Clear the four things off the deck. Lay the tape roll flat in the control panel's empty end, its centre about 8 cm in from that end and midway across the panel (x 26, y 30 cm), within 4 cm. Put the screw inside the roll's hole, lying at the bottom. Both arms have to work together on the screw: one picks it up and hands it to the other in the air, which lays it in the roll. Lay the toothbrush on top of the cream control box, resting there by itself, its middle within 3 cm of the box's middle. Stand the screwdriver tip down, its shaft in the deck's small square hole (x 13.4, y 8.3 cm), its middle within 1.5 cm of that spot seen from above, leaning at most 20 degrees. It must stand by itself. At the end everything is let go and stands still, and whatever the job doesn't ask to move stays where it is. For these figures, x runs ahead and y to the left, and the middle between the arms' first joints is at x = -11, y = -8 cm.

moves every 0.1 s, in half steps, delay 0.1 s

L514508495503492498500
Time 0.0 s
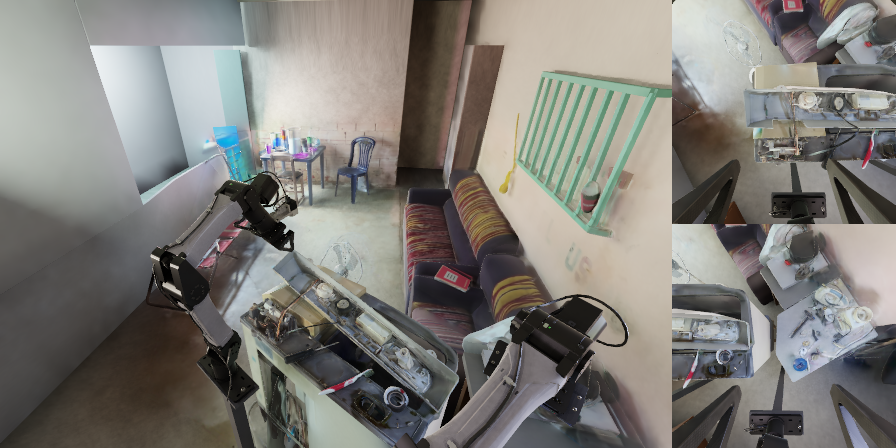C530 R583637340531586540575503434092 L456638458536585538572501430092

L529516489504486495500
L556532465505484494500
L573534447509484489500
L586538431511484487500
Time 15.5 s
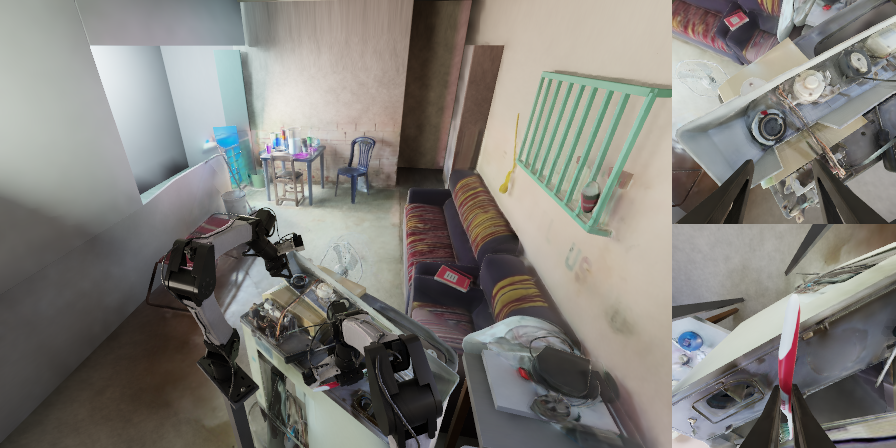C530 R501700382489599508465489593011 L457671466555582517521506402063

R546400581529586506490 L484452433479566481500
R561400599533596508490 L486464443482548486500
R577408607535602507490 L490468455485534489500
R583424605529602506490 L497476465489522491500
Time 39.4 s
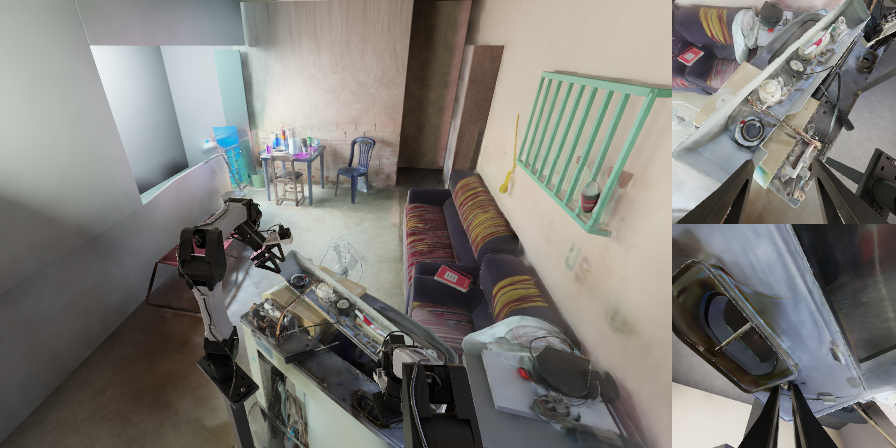C530 R530710361497600506596501529013 L454663459564576490487497401062

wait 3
R500504497497502500494
R500504497497502500494
R500504497
R499504496
R498504494
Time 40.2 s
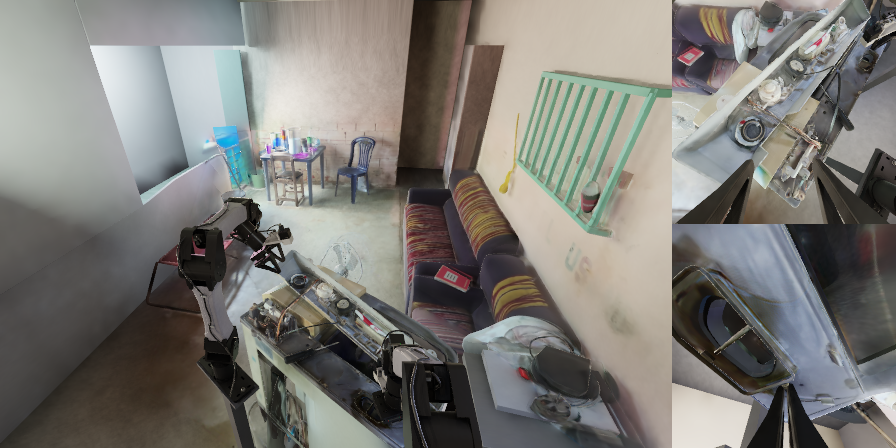C530 R530710362497600506596501528004 L454663459564576490487497401062

R498504494
R498504494
R498504494
R498504494
R498504494
R499504496
R500502497
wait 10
R499502498498500501496
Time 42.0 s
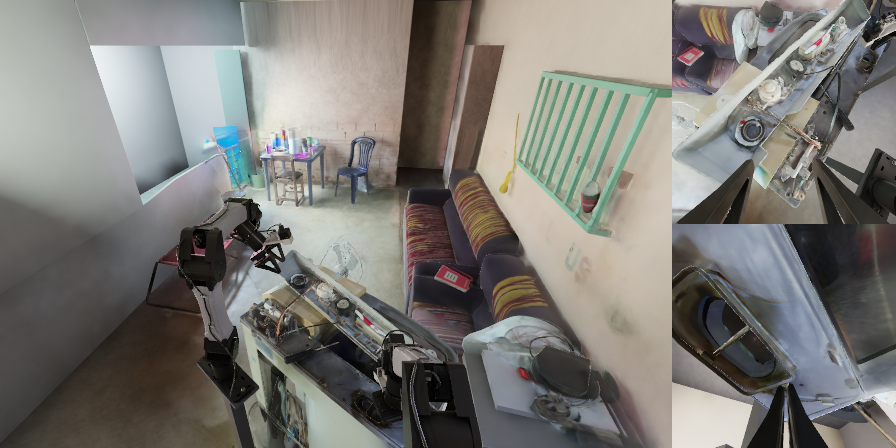C530 R530710362497600506596501528004 L454663459564576490487497401062

R500502500
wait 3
R499502498500500500507
hold
hold
R503484490498500501504 L509508486494496502500
R504464482 L519514472487494502500
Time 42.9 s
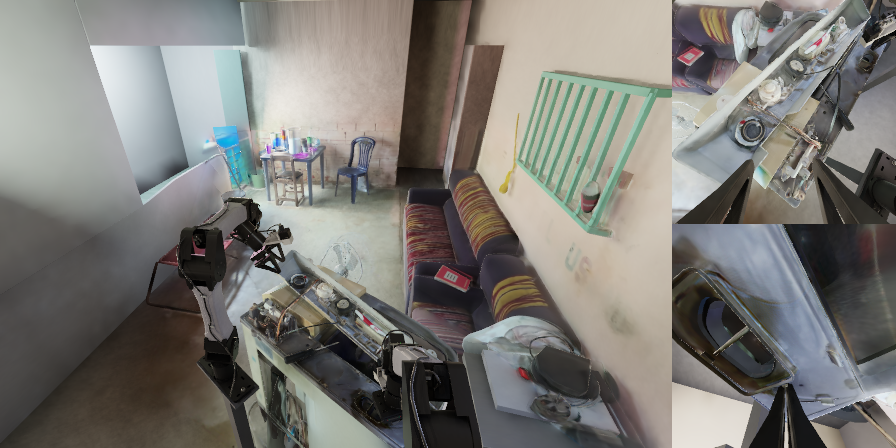C530 R530710362497600505596501528003 L454663459564576490488497401062

R492448516519502499500 L536526444478492504494
R476430549539502496500 L550532422474494504494
R445412601574498493500 L560532402471494504493
R419406637601494494500 L566532396469492505495
